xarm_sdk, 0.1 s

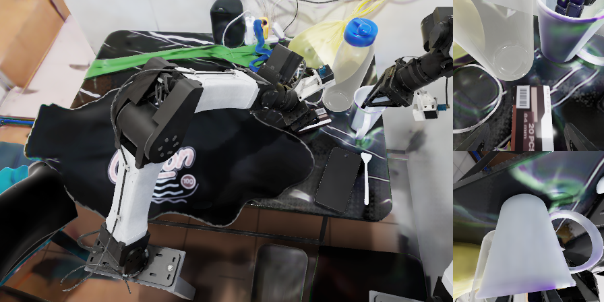R 462 -175 98, 7 51 -86, -97 25 7, 27. L 439 -32 62, 39 -58 -72, -87 -50 -7, 77. Camera -81 10 727, 47 18 -86, 21 -97 -9
right.set_servo_cartesian([462.2, -175.0, 98.2, 175.1, 30.7, -107.0])
right.set_gripper_position(245)
left.set_servo_cartesian([439.3, -31.9, 61.6, -174.7, -43.7, -63.8])
left.set_gripper_position(688)

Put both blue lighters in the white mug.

right.set_servo_cartesian([463.9, -172.9, 93.9, 175.8, 31.2, -106.6])
right.set_gripper_position(210)
left.set_servo_cartesian([439.3, -31.9, 61.8, -174.7, -43.7, -63.8])
left.set_gripper_position(695)
